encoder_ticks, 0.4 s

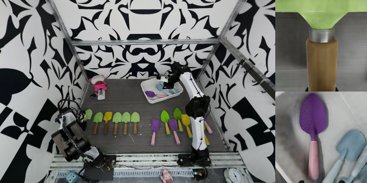R joints 10 136 142 -77 -18 -63, 512 -163 164, 26 36 -90, 95 -27 16, 39. L joints 40 85 50 -50 2 41, 198 464 46, 7 3 -100, -2 -100 -3, 23. Camera -120 64 884, 63 -1 -78, -1 -100 0
2166,3598,3668,1177,1847,1328,39,2499,3019,2619,1483,2069,2518,23

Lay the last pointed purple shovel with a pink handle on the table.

2164,3617,3673,1151,1840,1322,40,2505,3029,2618,1462,2076,2517,0
